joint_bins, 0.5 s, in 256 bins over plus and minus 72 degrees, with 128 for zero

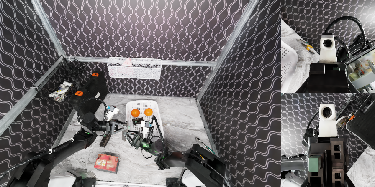R joints 53 85 20 81 -12 57, 207 22 265, 41 87 27, 62 -4 -78, 42. L joints -24 79 38 46 71 -55, 233 30 286, -7 -100 2, -63 6 77, 41. Camera -74 -43 884, 68 -2 -73, -1 -100 1

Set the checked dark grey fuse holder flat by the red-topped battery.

127 127 127 127 127 128 0 128 128 128 128 128 128 164
